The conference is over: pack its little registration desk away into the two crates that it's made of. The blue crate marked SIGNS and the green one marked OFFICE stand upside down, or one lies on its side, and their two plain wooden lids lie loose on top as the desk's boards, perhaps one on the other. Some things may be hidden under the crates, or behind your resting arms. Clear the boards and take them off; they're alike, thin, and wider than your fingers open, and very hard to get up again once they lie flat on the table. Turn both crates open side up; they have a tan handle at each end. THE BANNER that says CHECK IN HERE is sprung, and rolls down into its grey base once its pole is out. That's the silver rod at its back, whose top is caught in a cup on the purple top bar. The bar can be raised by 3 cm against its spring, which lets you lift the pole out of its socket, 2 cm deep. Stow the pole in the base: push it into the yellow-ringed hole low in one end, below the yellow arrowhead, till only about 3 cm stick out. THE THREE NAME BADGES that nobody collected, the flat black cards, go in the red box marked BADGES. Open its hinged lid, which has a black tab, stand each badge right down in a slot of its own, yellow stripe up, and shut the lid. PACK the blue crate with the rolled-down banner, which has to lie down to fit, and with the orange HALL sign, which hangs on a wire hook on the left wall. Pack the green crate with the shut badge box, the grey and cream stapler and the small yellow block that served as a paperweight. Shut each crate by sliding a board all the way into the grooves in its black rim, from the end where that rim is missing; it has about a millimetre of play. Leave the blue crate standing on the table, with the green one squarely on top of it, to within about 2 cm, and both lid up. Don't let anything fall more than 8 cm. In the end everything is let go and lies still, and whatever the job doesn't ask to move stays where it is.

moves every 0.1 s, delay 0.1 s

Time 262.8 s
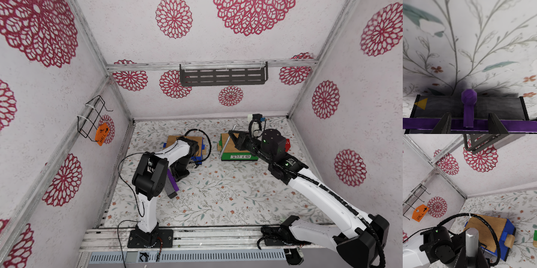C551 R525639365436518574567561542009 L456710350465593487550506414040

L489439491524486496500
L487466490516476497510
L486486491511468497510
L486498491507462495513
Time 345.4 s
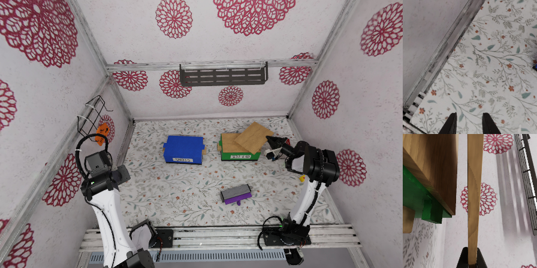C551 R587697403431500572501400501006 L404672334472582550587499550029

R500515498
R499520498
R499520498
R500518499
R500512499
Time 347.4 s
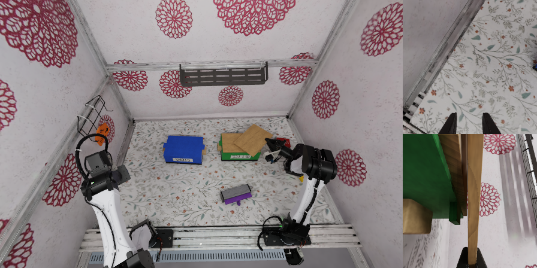C551 R587702402431500572501400500012 L404672334472582550587499550029

R500501500499500500519
R500502500
R500503500
R500503500
R505503495 L512501480
R511503489 L524501461
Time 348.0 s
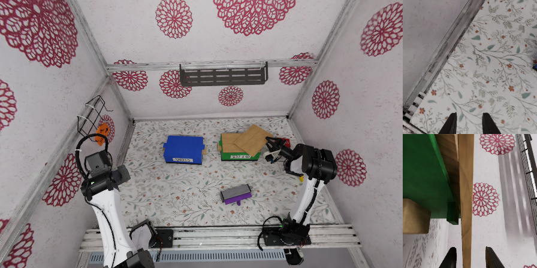C551 R587701402431499572501400500030 L404672333472582550587499550029

R515503484 L534503444
R517501481 L539509436497500498500
R517497479 L537518446494501492500
R517495477 L534524457493502488500
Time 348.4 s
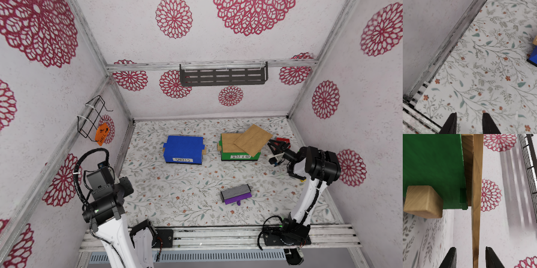C551 R593704397432501574502400503030 L413667317468576556586499550029

R511492483 L531529477495504481500
R504490491503498498500 L530530491498506476500
R498489496503498498500 L528531514503510470500
R496490498502498498500 L528531532507513465500
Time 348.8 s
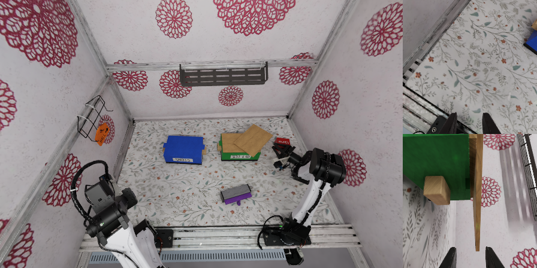C551 R598704393432501574502400503030 L418674311480582554583485554029

R497491499 L526530546510515461500
R497491499 L522526553513514460500
R497492499 L519521557516511461500
R498493499 L517518557518509461500
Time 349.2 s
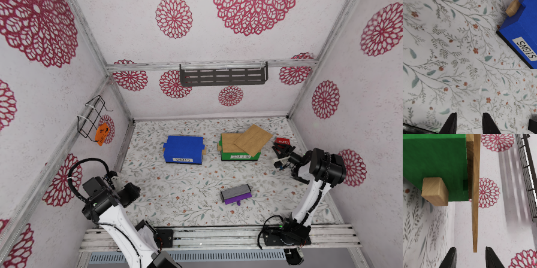C551 R597704393432500573502400502030 L423685324520580557575450543029

R498493499 L516515558518507461504
R498493500 L516513557519507460500
R498493500 L516512558519507462500
R498493500 L515511557518506464500
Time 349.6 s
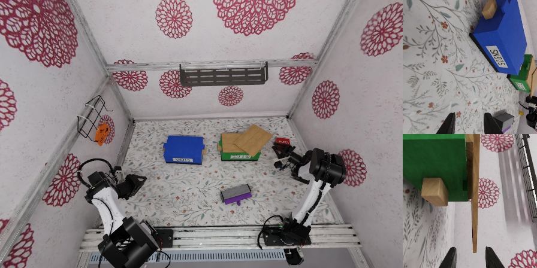C551 R597704393432500573502400502030 L426695341551560562550421535032

R498493500 L513509559517505468500
R498493500 L510509560516505472500
R498494500 L507510562514504478500
R498498499 L504510563512503482500
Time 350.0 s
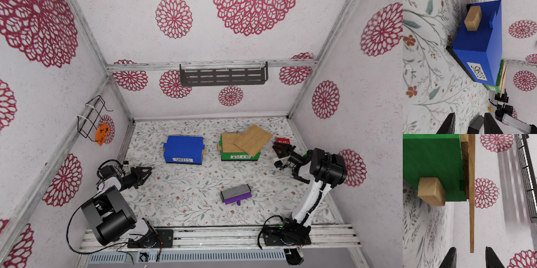C551 R597702393432500573501400501030 L428703359566537565527407525032

R498501499 L501510564510502488500
R498501499 L499510566509502492500
R498501500 L496508570508501496500
L496509569507501498500
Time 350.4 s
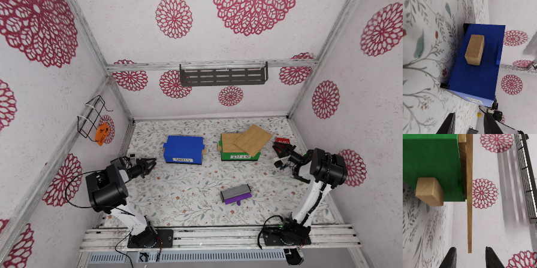C551 R597702393432501573501400501030 L427711382570527566518404520032

L498506546505501499500
L500502522503500499500
L503500504
L504500500
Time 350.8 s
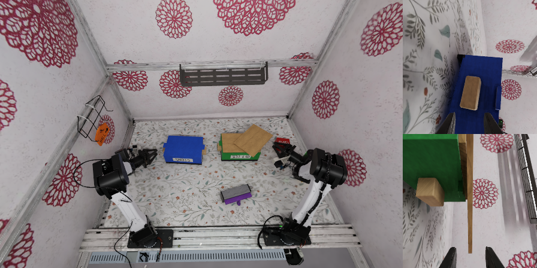C551 R597702393432501573501400501030 L426712391570525567518403517032

L504502498
L505503497
L505503497
L505503497
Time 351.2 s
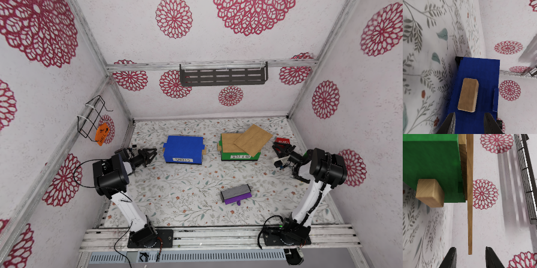C551 R597702393431501573501400501030 L426712392569524568518403516032

L505504497
L505504497
L505504497
L505503497
L505504497
L505504497
L505504497
L505504496
L505504496
L505504496
L505504496
L505504496
L505504497
L504503498
L502501498
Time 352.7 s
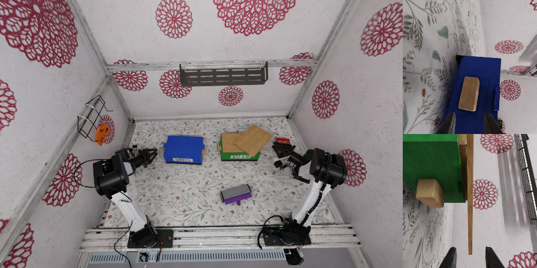C551 R597702393431501573501400501030 L427712391570525567518403517032

L502501499
L501501498
L510505508
L528511525500503499500
L537513533
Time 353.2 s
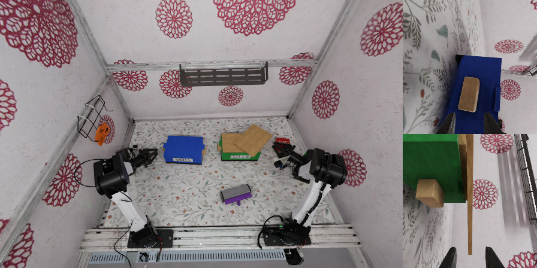C551 R597702393431501573501400501030 L430714392571524566517403517032

L526507528
L506498518502497501500
L495499509500496500500
L491499507500496501500
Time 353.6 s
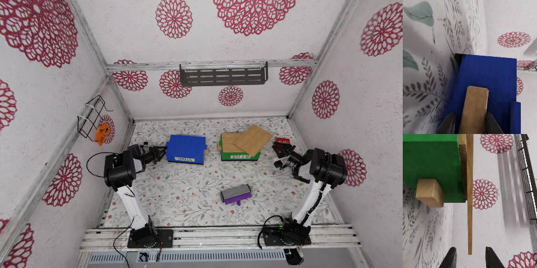C551 R597702393431501573501400501030 L439716398574524563517403517032

L492499505
L493499505
L493499505
L493499505
L493499504
L493499505
L493499505
L493499505
L493499505
L493499505
L493499505
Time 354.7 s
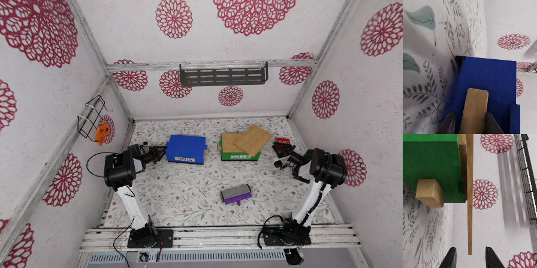C551 R597702393431501573501400501030 L438716399573524564518403517032

L494499503
L497500501
hold
hold
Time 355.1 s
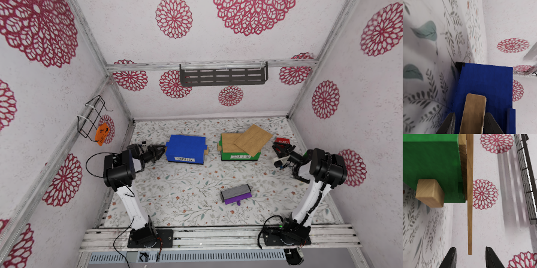C551 R597702393431501573501400501030 L437716400572524565518403517032

hold
L502501499
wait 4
L496499494
L491497490
L491496490
L491494488
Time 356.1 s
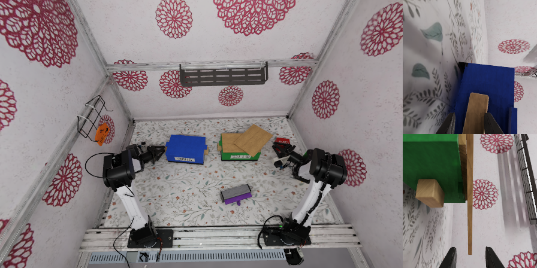C551 R597702393431501573501400501030 L434717399571525566517403519032

L495492487502503500500
L496490487502503500500
L497488487503503500500
L499487489503503500500
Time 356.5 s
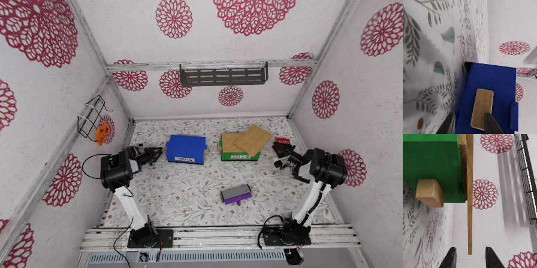C551 R597702393431501573501400501030 L431718397571526566517403520032

L501483488504504501500
L502480487504505501500
L503481489503505501500
L503483491503504500500
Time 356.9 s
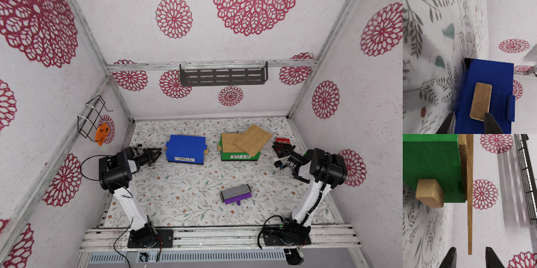C551 R597702393431501573501400501030 L431716395572526564518403519032

L504487493503503500500
L503488495503502500500
L502488495503502500500
L502487496503502500500
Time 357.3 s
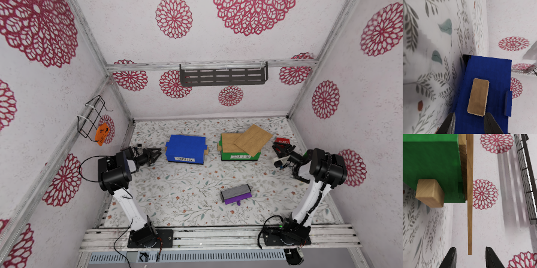C551 R597702393431501573501400501030 L431716394573526563517403520032

L502487496503502500500
L502487496504502500500
L502487496504502501500
L502487496504502501500
L502487496504502501500
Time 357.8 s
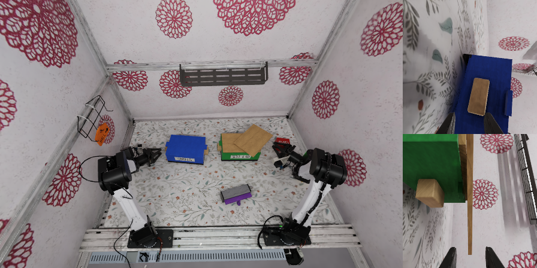C551 R597702393431501573501400501030 L431716394573526563517403520032

L502487496504502501500
L502487496504502500500
L501489497503502500500
L501491496
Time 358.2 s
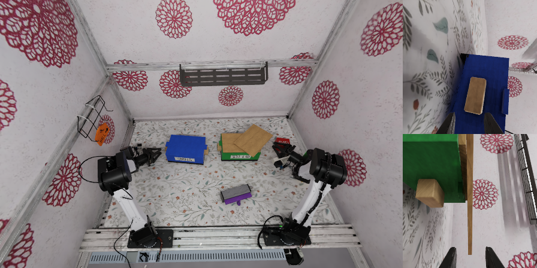C551 R597702393431501573501400501030 L431715394573525563518403518032

L501492497
L501492497
L501492498
L501492498
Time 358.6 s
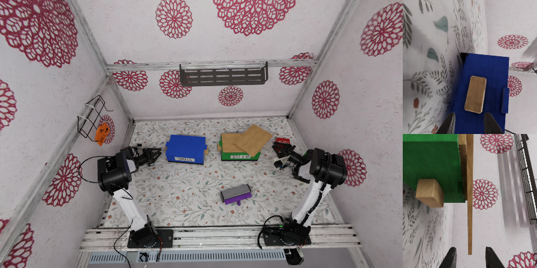C551 R597702393431501573501400501030 L431715393574525563518403518032

L501492498
L501492498
L501491498
L501492498
L501494498
L501497498
L501499498
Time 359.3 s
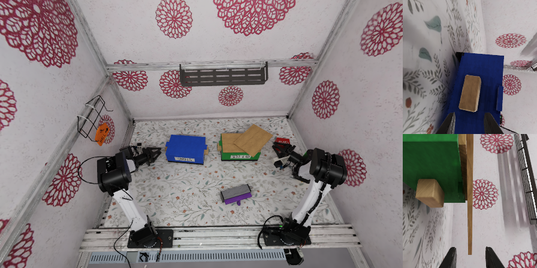C551 R597702393431501573501400501030 L431713393574524563518403516032

L500499498
L501500501500502500500
L501501507500506500500
L501501511501508500500
L501502510501506500500
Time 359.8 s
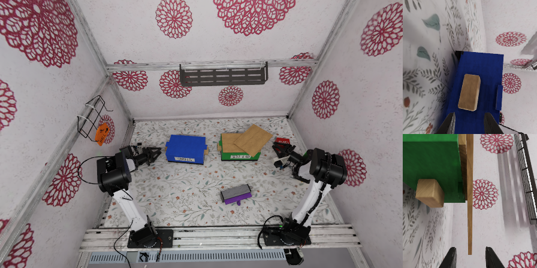C551 R597702393431501573501400501030 L431710396576523561519403513032

L504511502498504499500
L505516496495502498500
L504515497495502498500
L504514498496501498500
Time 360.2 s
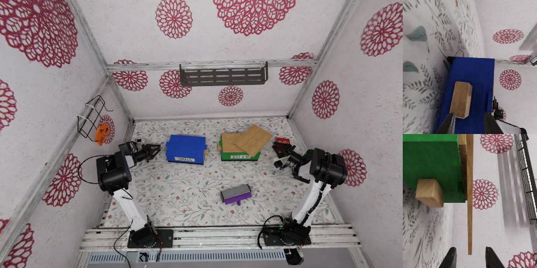C551 R597702393431501573501400501030 L431710396577523559520403512032

L504513499497501498500
L503512500497501498500
L503512500497501498500
L503512500497501499500
L503512500497501499500
L502511500497501499500
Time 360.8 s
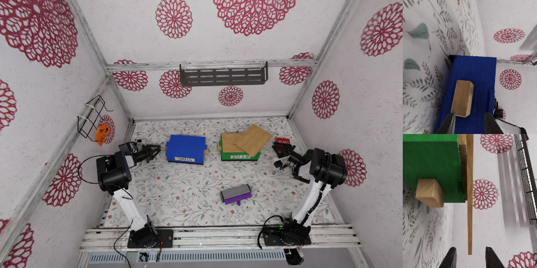C551 R597702393431501573501400501030 L431711396577524559520403513032

L502511501
L502511501
L502510502
L502510502
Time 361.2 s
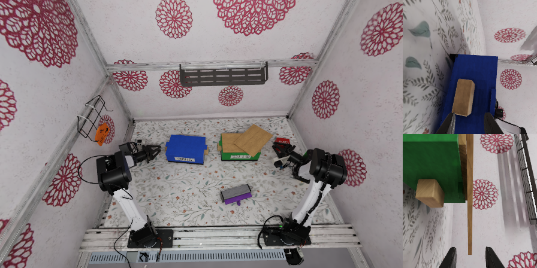C551 R597702393431501573501400501030 L431711396577524558520403513032

L502510502
L502510502
L502510502
L502510502
L501508501
L501505501
hold
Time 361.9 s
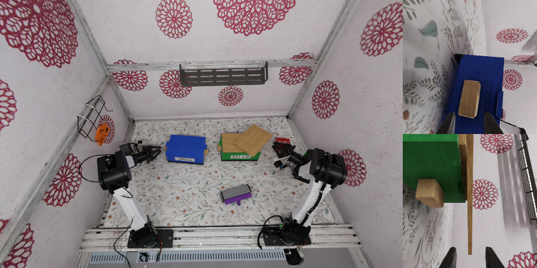C551 R597702393431501573501400501030 L431713396578525558519403515032

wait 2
L505502505
L516505514
L528508522
L529507523
